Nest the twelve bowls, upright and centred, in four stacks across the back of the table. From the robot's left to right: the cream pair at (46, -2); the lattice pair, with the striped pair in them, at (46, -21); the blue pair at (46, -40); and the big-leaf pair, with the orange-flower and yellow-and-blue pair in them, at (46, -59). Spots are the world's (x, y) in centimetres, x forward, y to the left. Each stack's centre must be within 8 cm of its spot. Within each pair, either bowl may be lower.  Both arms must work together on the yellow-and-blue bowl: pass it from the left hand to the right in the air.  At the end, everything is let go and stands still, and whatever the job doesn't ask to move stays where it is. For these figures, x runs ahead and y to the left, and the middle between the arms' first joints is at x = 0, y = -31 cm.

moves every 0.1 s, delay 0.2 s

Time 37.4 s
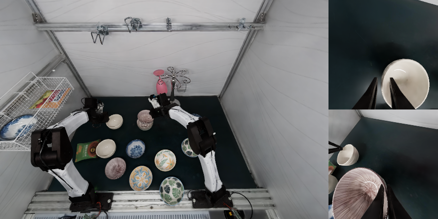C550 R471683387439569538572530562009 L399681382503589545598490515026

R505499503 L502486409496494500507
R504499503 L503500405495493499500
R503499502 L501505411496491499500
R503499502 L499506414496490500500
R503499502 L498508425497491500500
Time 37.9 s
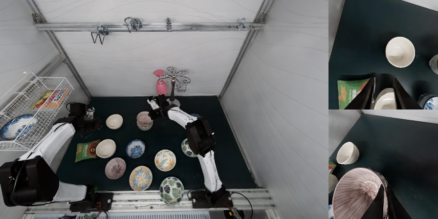C550 R470684386438570536572530563009 L399668356501588547597489519040

R503499502 L498512434496493500500
R503499502 L498519449495494500500
R503499502 L499523460494496500500
R502499502 L500518474494498500500
R502500502 L499512483495498500500
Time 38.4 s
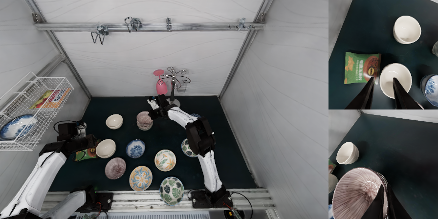C550 R470684386439570536572530562009 L399670332498587549596487527040

R502500502 L499507489496499501500
R502500502 L500506490496499501500
L500506490496499501500
L500506490496499501500
L500506491497499500500
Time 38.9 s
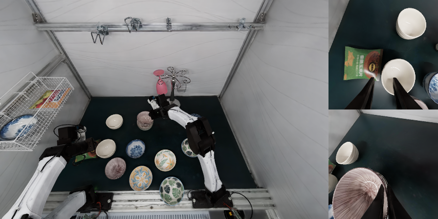C550 R471684386439571536572530562009 L398672329497588548595488528040

L500504493
L500502496
hold
hold
hold
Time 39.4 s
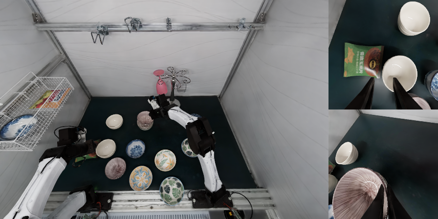C550 R471684386439571537573530562009 L399673327497589545595488529040

hold
R499500500501499500520 L499506501
R499500500501500500520 L499512502
R501482502501500501515 L500523503
R504465503 L501529505
